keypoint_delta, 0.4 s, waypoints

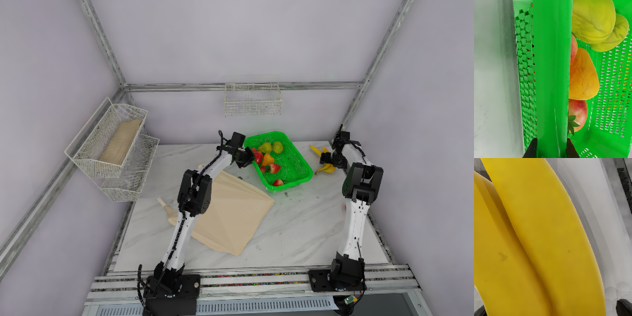R 530 838 689, 13 94 32, 95 -3 -31, 90. L 87 764 659, 59 71 39, 68 -69 22, 18. Camera 860, 0 75 66, 100 0 0

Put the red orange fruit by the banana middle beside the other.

R443390479465498480485499546 L500500500497503499503497501
